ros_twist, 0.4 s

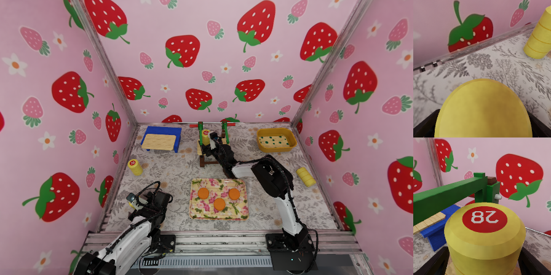R 482 64 156, 85 53 -2, 53 -85 0, 82. L 159 400 53, 45 74 -50, 86 -51 2, 94. Camera -116 63 893, 64 0 -77, -1 -100 0

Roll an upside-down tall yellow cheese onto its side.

right_twist: {linear: {x: -0.055, y: -0.034, z: 0.004}, angular: {x: 0.00, y: 0.00, z: 0.00}}
right_gripper: {position: 0.082}
left_twist: {linear: {x: 0.000, y: 0.000, z: 0.000}, angular: {x: 0.00, y: 0.00, z: 0.00}}
left_gripper: {position: 0.047}
